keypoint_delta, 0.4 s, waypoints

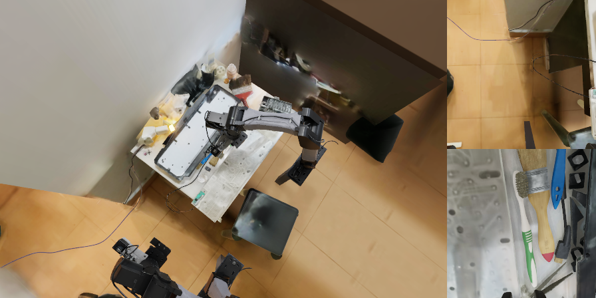R 35 1158 325, -2 100 -2, -74 0 68, 17. L -247 958 -102, -36 88 31, 64 -1 77, 92. Camera 1277, 0 97 24, 100 0 0

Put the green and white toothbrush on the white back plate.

R478606483508500513509501500
